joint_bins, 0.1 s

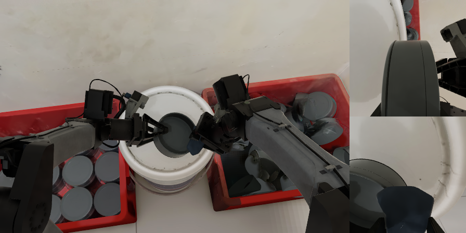R joints 16 95 62 -44 -23 44, 301 -74 76, 10 43 -90, -40 -81 -43, 47. L joints -8 106 50 -5 66 -26, 324 31 80, 7 -93 -35, -6 -35 93, 43. Camera 60 -4 718, 44 0 -90, -1 -100 0

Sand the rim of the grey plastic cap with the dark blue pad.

129 144 151 113 125 100 10 128 128 128 127 128 128 0
